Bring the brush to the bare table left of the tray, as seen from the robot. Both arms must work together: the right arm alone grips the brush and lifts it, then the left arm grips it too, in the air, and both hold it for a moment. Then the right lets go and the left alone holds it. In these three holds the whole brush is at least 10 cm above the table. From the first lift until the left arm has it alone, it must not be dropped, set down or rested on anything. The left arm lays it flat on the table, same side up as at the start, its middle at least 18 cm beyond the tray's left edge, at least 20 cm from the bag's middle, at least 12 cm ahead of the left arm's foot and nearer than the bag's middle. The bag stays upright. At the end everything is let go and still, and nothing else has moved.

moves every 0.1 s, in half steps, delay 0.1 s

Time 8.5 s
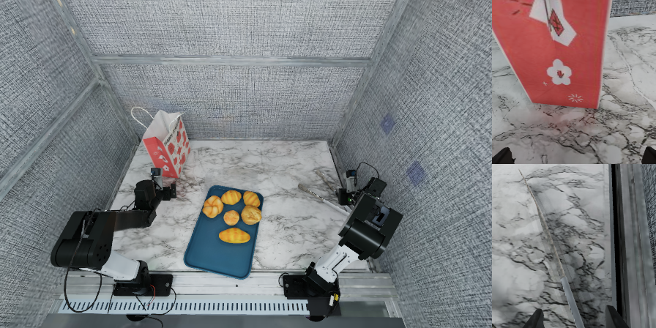C552 R609710375495572569600500507044 L403702380498544590600507499095

R505524508
R502526504
R499530502
R497532498
R493534493
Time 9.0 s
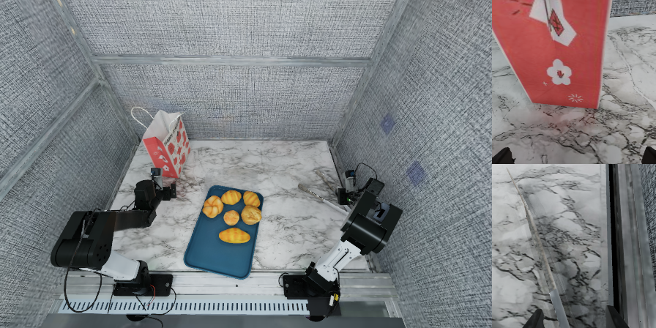C552 R610713377496571571600498507044 L403702380498544590600507499095

R492534490494502501500
R491538487493502503500
R491540487493502503500
R491534487493502503500
R491528487493502503500
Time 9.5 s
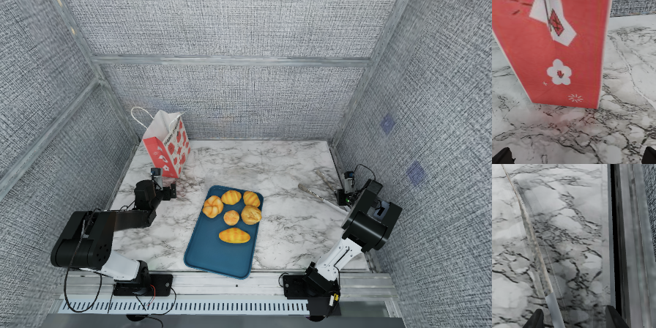C552 R610716377496571570600498507044 L403702380498544590600507499095

R491522487494502501500
R491522487494502501500
R491522487494502501500
R492522486493502503500
R491520487493502503500
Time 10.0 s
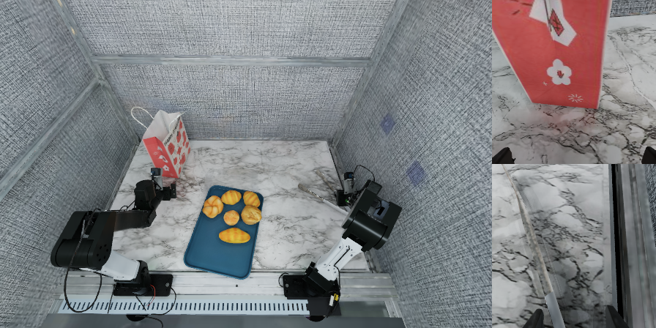C552 R610717377496571570600498507044 L403702380498544590600507499095

R495512492
R498506496
R499504497
hold
hold
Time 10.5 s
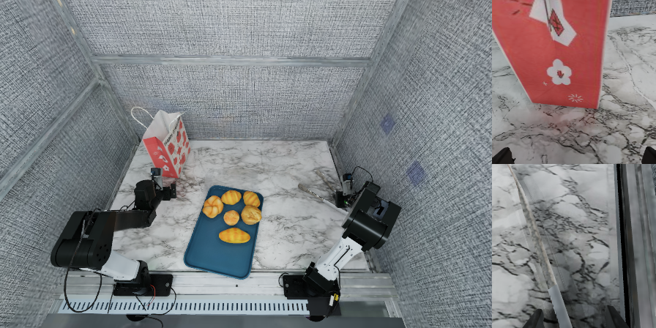C552 R610718376497572569600499506044 L403702380498544590600507499095

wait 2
R499500497500500500460 L502494497497498498460
R499500497500500500460 L504490493492496495460
R499502497500502500478 L507478485485492490471
R499502497499500502495 L508462484481486485490
R499502497 L511458479475484484495
